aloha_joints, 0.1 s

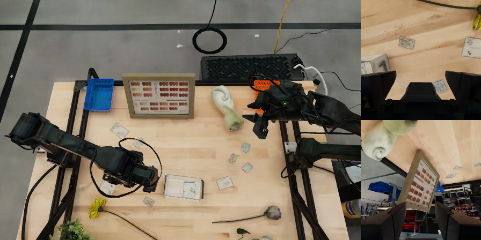R joints -24 47 51 -45 0 1, 109 -225 251, 32 67 -67, -90 43 0, 36. L joints -16 97 71 -60 3 -95, -111 164 116, -7 -6 -100, 23 97 -7, 79. Camera -275 -10 1047, 40 2 -91, 1 -100 -1
[-0.285, 1.689, 1.237, -1.042, 0.045, -1.652, 0.99, -0.422, 0.821, 0.882, -0.781, 0.005, 0.019, 0.46]

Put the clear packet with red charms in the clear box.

[-0.287, 1.650, 1.187, -1.040, 0.066, -1.648, 1.00, -0.422, 0.821, 0.882, -0.781, 0.005, 0.019, 0.45]
